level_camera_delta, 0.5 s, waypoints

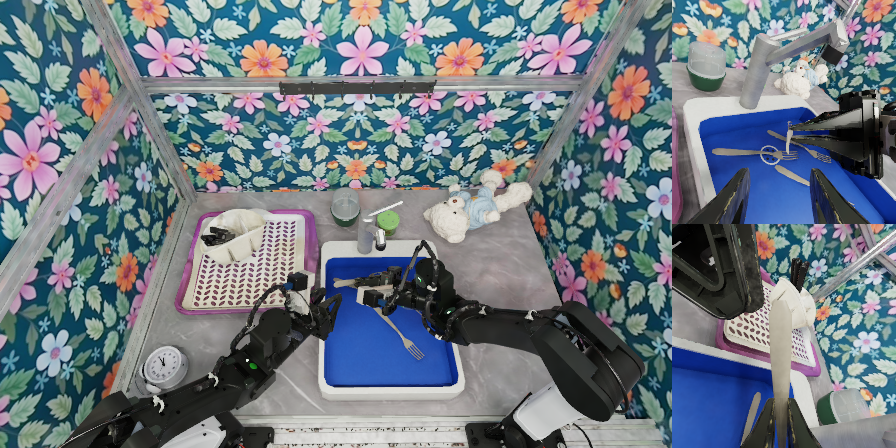R 50 737 416, -88 26 40, 13 -69 71, 10. L -18 719 372, 62 18 77, 76 -37 -53, 45. Camera 892, -1 78 63, 100 1 0

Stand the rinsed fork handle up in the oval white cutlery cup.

R499493502502499502490 L514485520507499493501
